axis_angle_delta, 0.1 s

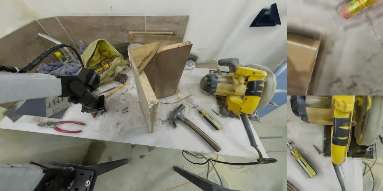R 279 -356 314, 46 1 -89, 0 -100 -1, 93. L 286 283 15, 11 3 -99, 31 -95 0, 18. Camera 112 12 457, 53 11 -84, 11 -99 -6

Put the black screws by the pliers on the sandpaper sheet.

right position: 0.0 0.0 0.0; gripper: 9.3
left position: 0.0 0.0 0.1; rotation: 0.12 0.98 -0.16 0.2; gripper: 0.0
